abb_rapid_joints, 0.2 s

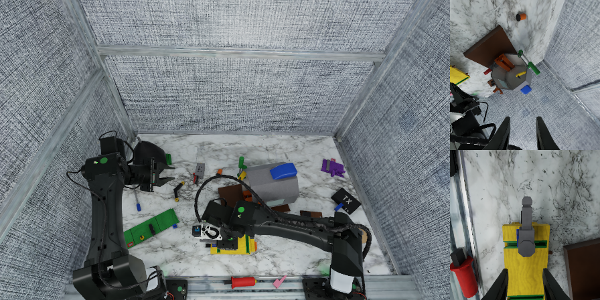R joints 69 110 91 -58 -2 -20, 144 85 108, 5 22 -98, 100 -2 5, 37. L joints 17 80 87 -78 52 -67, 294 252 298, 41 -70 -58, 81 -1 59, 28. Camera -92 98 900, 63 -3 -78, -1 -100 3
T_ROB_R: MoveAbsJ [68.8,109.6,90.7,-57.9,-2.0,-20.2], vmax, fine, tool0;
T_ROB_R: g_MoveTo 37.2;
T_ROB_L: MoveAbsJ [17.2,80.5,86.6,-77.9,52.2,-66.6], vmax, fine, tool0;
T_ROB_L: g_MoveTo 28.2;

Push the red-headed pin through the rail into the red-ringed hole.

T_ROB_R: MoveAbsJ [67.4,98.7,74.4,-43.1,-3.2,-11.5], vmax, fine, tool0;
T_ROB_R: g_MoveTo 37.5;
